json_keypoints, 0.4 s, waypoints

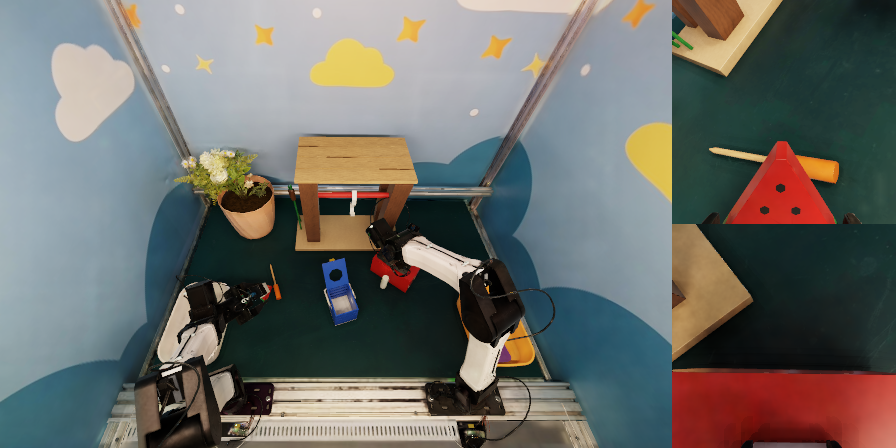R 391 -172 99, 43 -31 -84, -61 -79 -2, 34. L 268 272 88, 67 -54 -50, -74 -53 -42, 55. Camera -105 57 884, 64 -2 -77, 0 -100 2
{"right": {"points": [339.2, -134.7, 200.4, 407.6, -151.1, 99.6, 374.7, -193.8, 98.6]}, "left": {"points": [187.5, 337.7, 148.1, 240.6, 252.8, 72.1, 295.7, 292.1, 103.4]}}

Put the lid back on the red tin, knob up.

{"right": {"points": [337.7, -135.4, 196.4, 409.9, -145.2, 94.5, 365.7, -201.7, 93.9]}, "left": {"points": [187.5, 337.8, 148.1, 247.0, 257.4, 75.8, 289.3, 287.6, 99.8]}}
